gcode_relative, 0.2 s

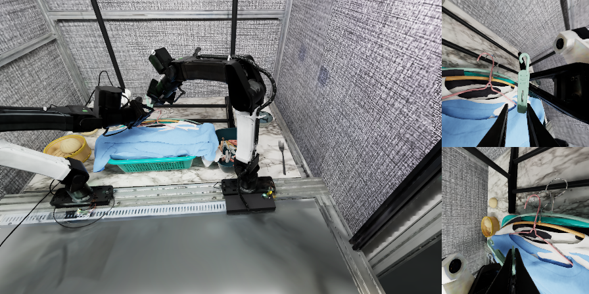R 283 53 239, 36 60 -71, 7 -78 -62, 3. L 239 68 220, 76 -54 -37, -12 -68 73, 26. Camera -496 -160 669, 75 -6 -66, -8 -100 0

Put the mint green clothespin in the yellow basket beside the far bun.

T1 G91 G1 X0.3 Y-0.3 Z-1.6 A-0.3 B-0.1 C-0.2 S0.0
T2 G91 G1 X0.3 Y0.2 Z-0.6 A-0.2 B-0.3 C0.0 S25.2
